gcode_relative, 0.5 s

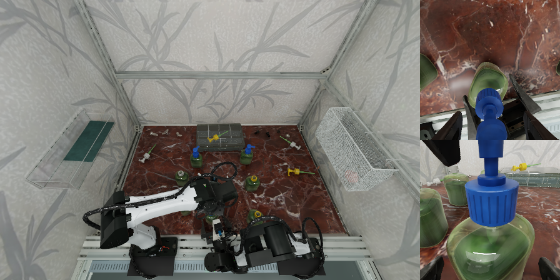R 109 52 43, 96 27 -8, 27 -96 -3, 92. L 125 52 141, 17 -11 -98, -14 -99 9, 60. Camera -115 56 886, 64 1 -77, 1 -100 -1

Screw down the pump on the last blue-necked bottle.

T1 G91 G1 X0.0 Y0.0 Z0.0 A0.3 B-0.2 C0.1 S91.7
T2 G91 G1 X0.4 Y-0.1 Z-11.6 A2.4 B1.0 C-0.1 S59.9
